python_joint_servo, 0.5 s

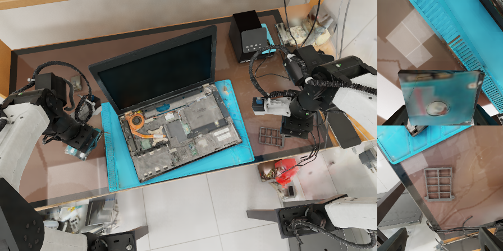R joints 12 90 71 -72 0 -59, 264 -256 127, 0 -1 -100, 94 -34 0, 77. L joints 3 101 71 -61 0 38, 311 326 72, -1 0 -100, -57 -82 0, 70. Camera 76 46 750, 33 -5 -94, -14 -99 0
right.servo_j([0.206, 1.564, 1.246, -1.253, 0.006, -1.024])
right.gripper.move(0.077)
left.servo_j([0.047, 1.769, 1.246, -1.060, -0.001, 0.655])
left.gripper.move(0.070)

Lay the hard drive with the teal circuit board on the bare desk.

right.gripper.move(0.078)
left.servo_j([0.201, 1.940, 1.339, -0.974, 0.001, 0.617])
left.gripper.move(0.066)
